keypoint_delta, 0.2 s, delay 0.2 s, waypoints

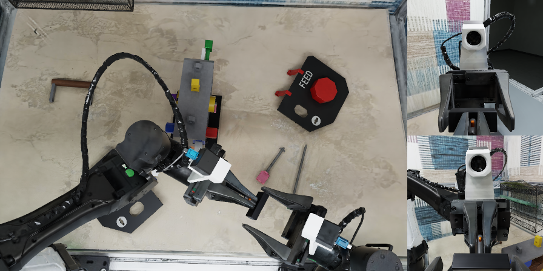R 98 643 77, -86 -19 47, 48 1 88, 65. L 75 631 93, 86 -7 -50, -50 0 -87, 6. Camera 1002, 1 95 30, 100 -1 0

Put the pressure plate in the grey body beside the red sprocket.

R499497502499496498506496505 L499499499505502507499502496
